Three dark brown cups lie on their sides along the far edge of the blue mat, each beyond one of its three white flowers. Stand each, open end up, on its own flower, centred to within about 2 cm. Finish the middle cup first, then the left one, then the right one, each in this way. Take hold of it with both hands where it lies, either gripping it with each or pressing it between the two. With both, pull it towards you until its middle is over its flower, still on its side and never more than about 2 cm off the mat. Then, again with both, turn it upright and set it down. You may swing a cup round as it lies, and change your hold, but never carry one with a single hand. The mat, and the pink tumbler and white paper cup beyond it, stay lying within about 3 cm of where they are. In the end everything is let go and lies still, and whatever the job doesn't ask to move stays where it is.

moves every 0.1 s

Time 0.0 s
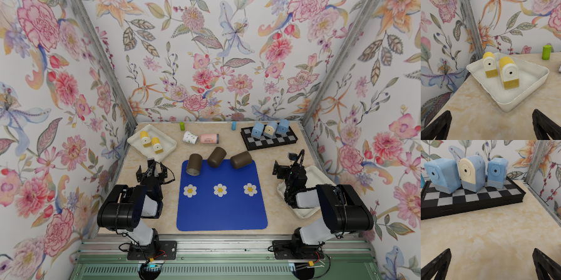C550 R596701378515530594599494486092 L423693371466511593593519532092

R498499498500502500500 L507503508495501499500
R496497497500504500500 L515505516490501498500
R484496496499502497500 L534503529485507496500
R475493496500500495500 L550501537481512495500
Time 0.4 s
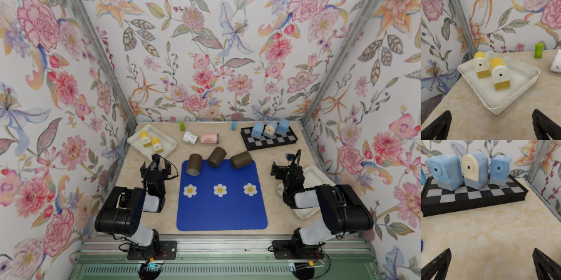C550 R593702377515532594599493487092 L428693375469516594594520528092

R464495494499495492500 L563511538472518494500
R459500493499491491500 L570522534465521493500
R453503491499487490495 L574526525460524493500
R449504490500484490495 L577529517456525493500
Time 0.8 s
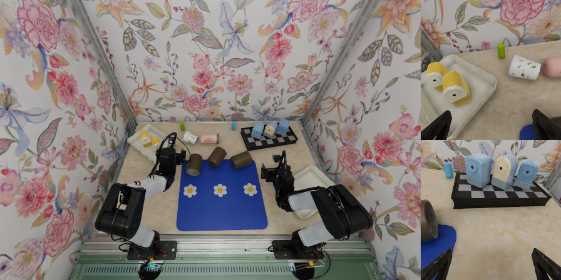C550 R576702375503533594599485502089 L452688393493540591599517500092

R445504489501482493489 L576532505453524495500
R442503489502480496489 L574531495452522496500
R442498489503481502489 L568530483452520499500
R441493490504482508489 L562528474453517502500
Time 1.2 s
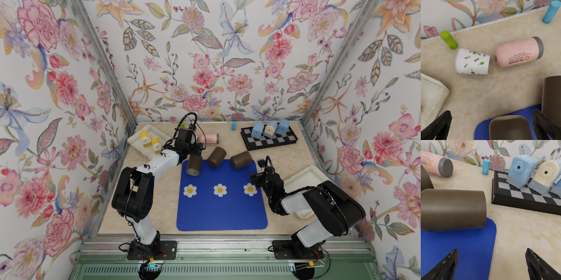C550 R558705371484535593595481523073 L477690399514571569596508472092

R444491490503485512489 L555526466455515506500
R445491490502487515489 L550524461458514509500
R448489492501489517489 L543522460462513512500
R450489493500491517489 L538521460466513514500
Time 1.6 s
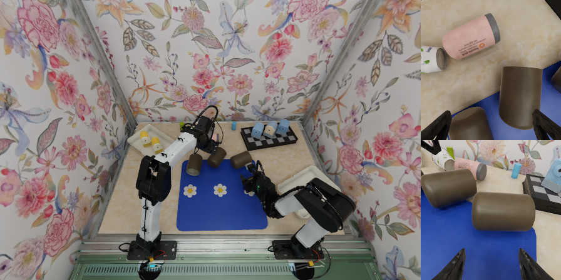C550 R541706366467534588592490538057 L496693396518590541590502456092

R454489493500493515489 L528521463471512514500
R457490493501494513489 L520521467475511513500
R466491495501496509489 L508519474480508510500
R474492497501498506493 L501515484486505507500
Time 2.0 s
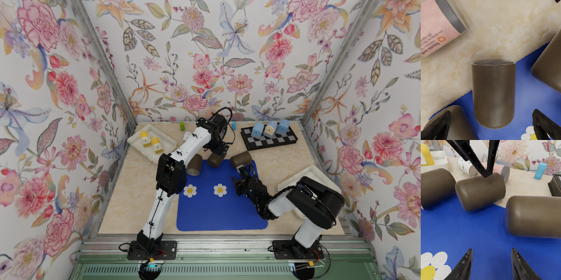C550 R529707362457533584589498546041 L506697391513597522585501447092

R485490500502500505500 L496511488490502504500
R492492501502500503500 L496506492494501503500
R498495502502501502500 L497502495497500501500
R500494502502501502500 L498500497
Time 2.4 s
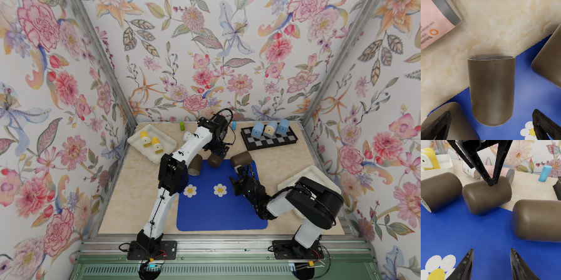C550 R526706362455532583588499548040 L506698390511598519585500447092

R500494502502501502500 L498501497
R500494502502501502500 L498501497
R500494502502501502500 L498501497
R500494502502501502500 L498501497
R500495502 L498501497
R500496502 L498501497
R500497501 L498501497
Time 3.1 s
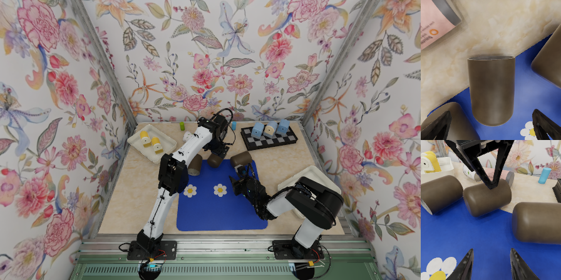C550 R526705362455531584588500548040 L506698390511598519585500447092

R500498501 L498501497
L498501497
L498501498
L499501498
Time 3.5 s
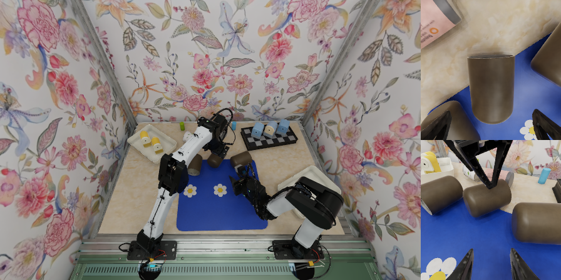C550 R526705362455531584588500547040 L505697390511598518585500447092

L499502499
L499504499
L499504500
L499504500
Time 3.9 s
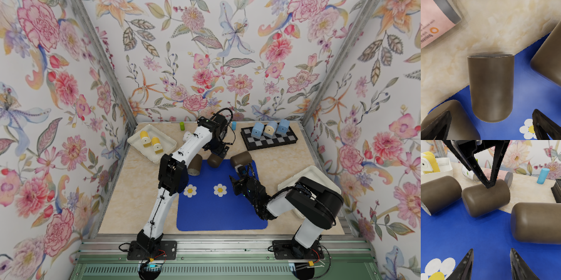C550 R527705362456530584588500547040 L505697389511598518585500447092

L499504500
L500521503499499500500
L502537506498498500500
L503551508
L505553511
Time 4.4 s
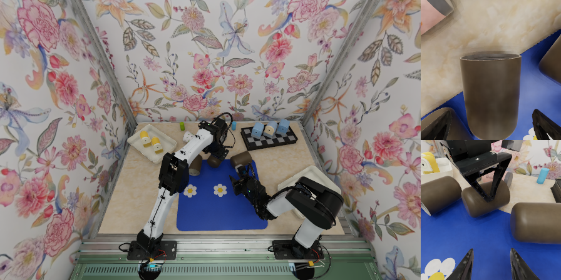C550 R527705362456530584589500546040 L505704389510598516585500447092

L504546509500499500500
L504538508
L502521506501499500494
L501509503501499500494
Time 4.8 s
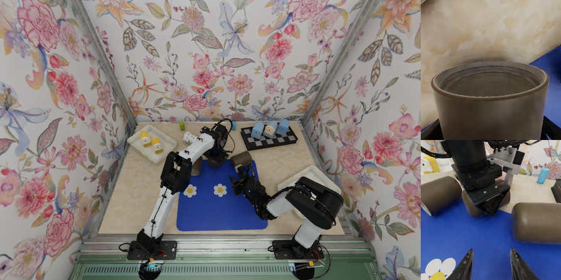C550 R527704362456530584588500547040 L506715391509598515585500447090

L502499504502499499489
L502494506502499498489
L502495506502499498489
L502495505502499498489
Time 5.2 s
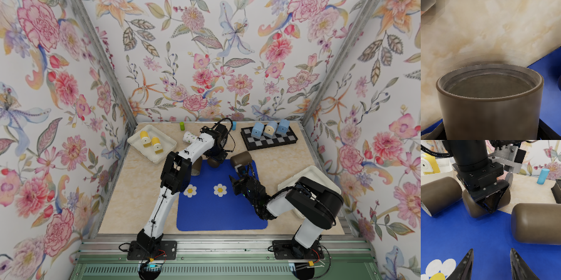C550 R526704362456530584588500547040 L507715391510598516585500447075

L501498504501499499489
L501498503501499499494
L501498503501499499494
L501495502504515501494
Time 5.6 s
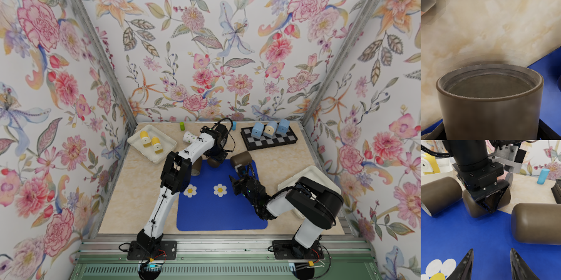C550 R526704362455530584588500547040 L507715391510598516584500446075

L500491501506530504504
L501492501509548505500
L500491501512560506500
L500492500514567505500
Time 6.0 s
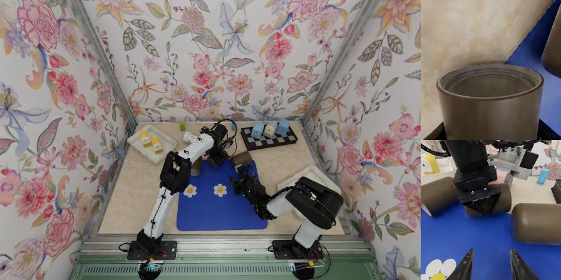C550 R526704362455530584588500547040 L508715390514598515554505416075

L500492499515570504500
L499492498514571502500
L499492496513571500500
L498498497509566498500
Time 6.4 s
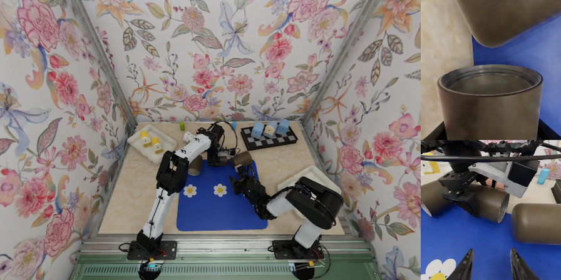C550 R526704362455530584588500547040 L507715389522597512492514401074

L499503494505562497500
L500503495502547497500
L502503497500534497500
L502503496498519498500
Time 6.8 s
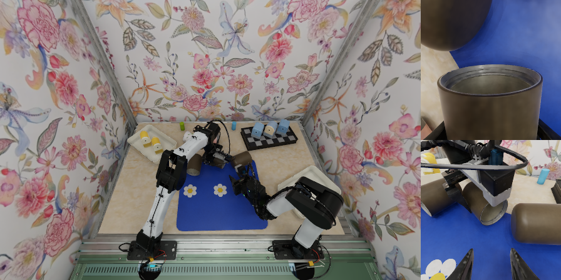C550 R526704362455530584588500547040 L506715390527596506452518414074

L503502495498508498500
L503500496498503499518
L503498497499501499518
L497481496499495499512
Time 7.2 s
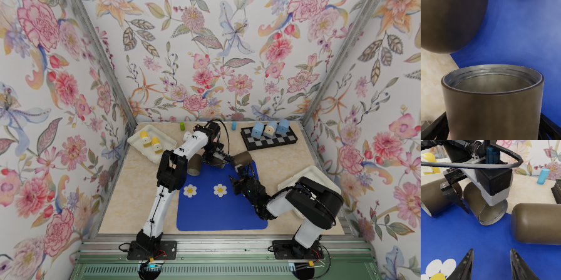C550 R526704362455530584588500547040 L506714390527596505449519416091

L490466494497490499500
L489457494494469498500
L489449497493450497500
L490454497492435496500
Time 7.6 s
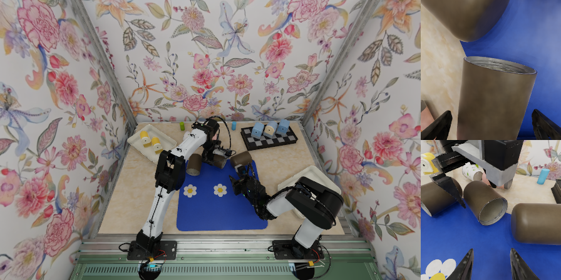C550 R526704362455530584588500547040 L504707389526596507474514404091

L492462497492428496500
L495471497491425494500
L497478496491425493500
L502479498492426491500
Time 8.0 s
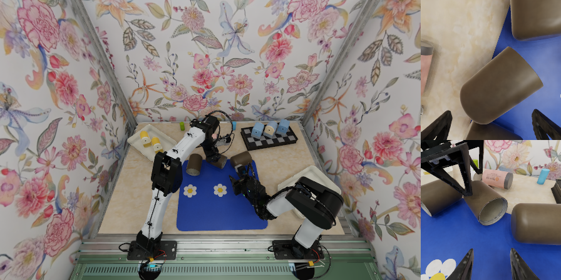C550 R526704362455530584588500547040 L502700389521597515542505409091

L505475500494426489500
L505483501494426490500
L505490502494425491500
L504491501495425491500
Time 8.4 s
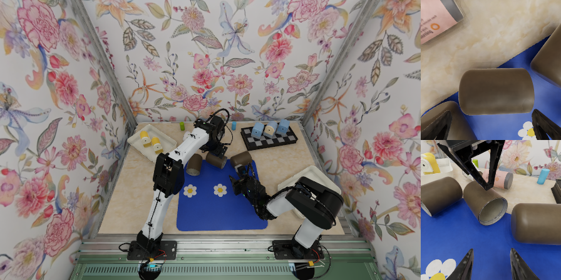C550 R526704362455530584588500547040 L505697389516597521590494457091

L502495499494425491500
L500502496494425492500
L498506496493425492500
L496509495494426493500
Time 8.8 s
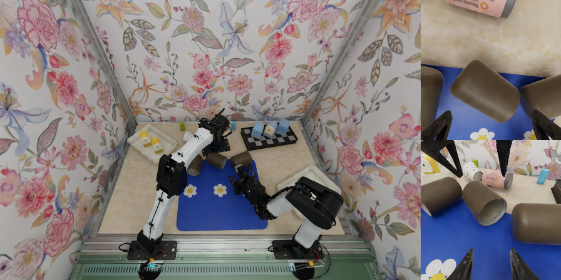C550 R526704362455530584588500547040 L507695389509597524595484525091

L495510495496427493500
L493511494497434495500
L493512495498440496500
L493513496499456498500
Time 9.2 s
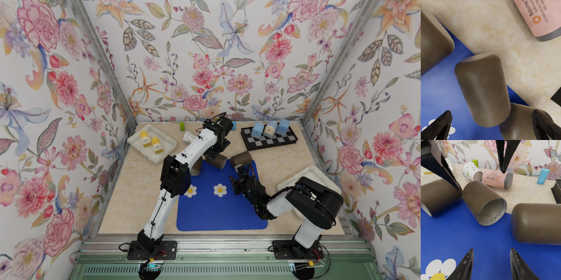C550 R526704362455530584588500547040 L507697388502597524562480576091

L493515495499469501500
L494510496500484502500
L497506496500494503500
L498502497500499502500
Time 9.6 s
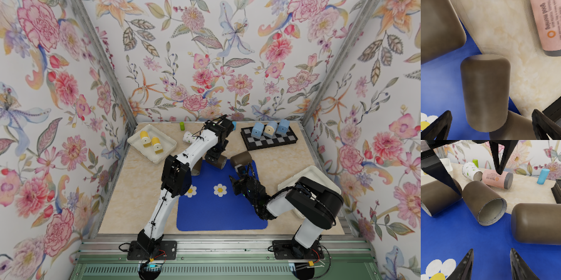C550 R526704362455530584588500547040 L506699388499597524548479585091

L500498498
L500498498
L500498498
L499501497
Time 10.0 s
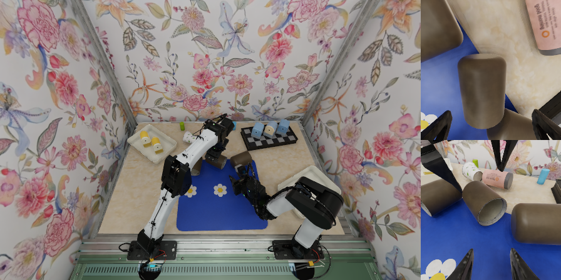C550 R526704362455530584588500547040 L507697389500597525548478585091

L498503496
L498503496
L498503496
L498503496
L498503496
L498503496
L497503497
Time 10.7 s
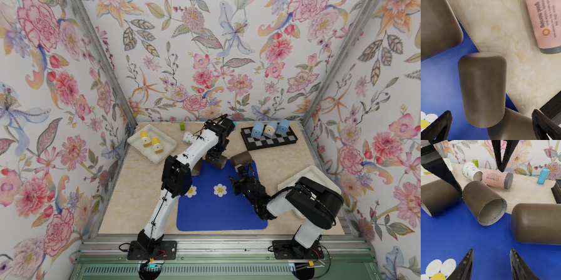C550 R526704362455530584588500547040 L507697388500597525549478585091

L497503498
L497502499
L497502499
L498502500
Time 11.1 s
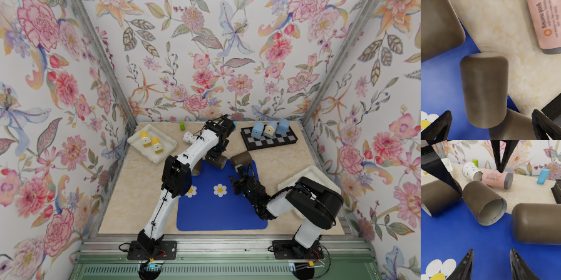C550 R526704362455530584588500547040 L507697388499597525549479585091

L498502500
L498502500
L498502500
L498502500
L498502500
L498502500
L498502500
L499502500
L499502500
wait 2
R501501499 L496509502504496507500
R502502499 L492517504508493513500
R501501499 L496526503511493517500
R501501500 L503530503513494517500
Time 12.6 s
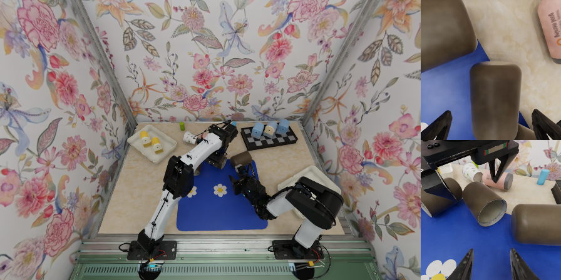C550 R526704362455530584588500547040 L505703386485595529548482586091

L504533509509498510500
L501534514504501503500
L495527516
L490521517502500499500
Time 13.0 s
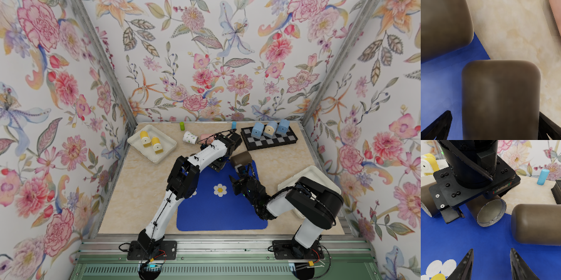C550 R526704362455530584588500547040 L506713387479592532549482585091

L494511513502500500494
L499503508502500500494
L502498506502500499489
L503496505502500499490
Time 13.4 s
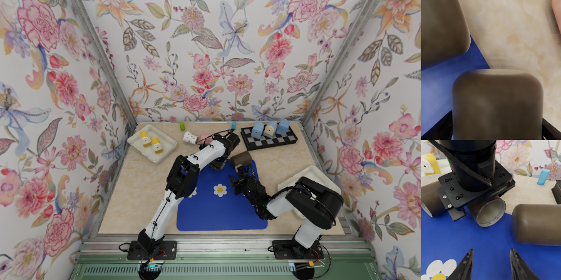C550 R526704362455530584588500547040 L505715388479592533548480586080

L503496505501500499489
L502497504501500499489
L501497503501500500489
L501497503501500500494
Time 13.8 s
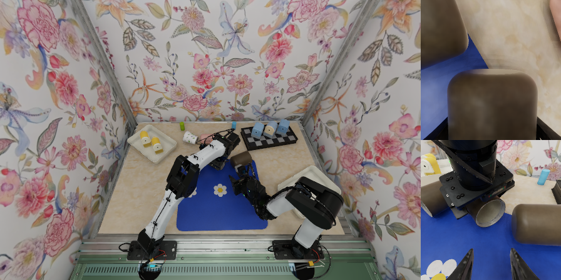C550 R526704362455530584588500547040 L505714389479592533548480586075

L501497503501500500494
L504492507502512498494
L508486510503525497504
L511486509503542498500
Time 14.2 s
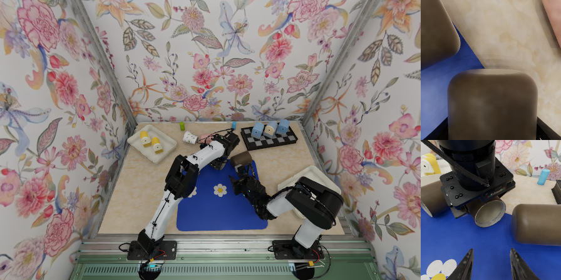C550 R526704362455530584588500547040 L506714389483592536557479580075

L514485508503553499500
L513484507503559501500
L514484508504562501500
L514483509504558501500
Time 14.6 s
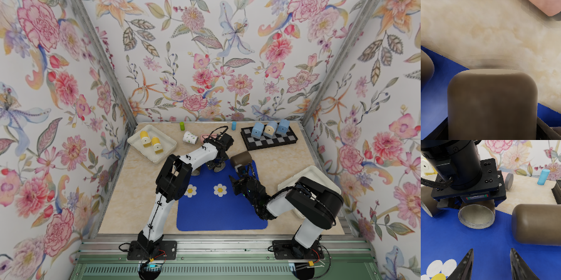C550 R526704362455530584588500547040 L505714387498593537589485542075

L514483510504553501500
L513484511504540499500
L511486509504529498500
L510489508503517497500
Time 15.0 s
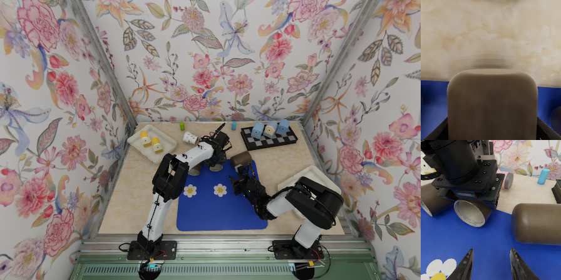C550 R526704362455530584588500547040 L505714388506594534599490510075

L510493507503508496500
L510493507503503495518
L510494507503501495518
L509475505506503494512
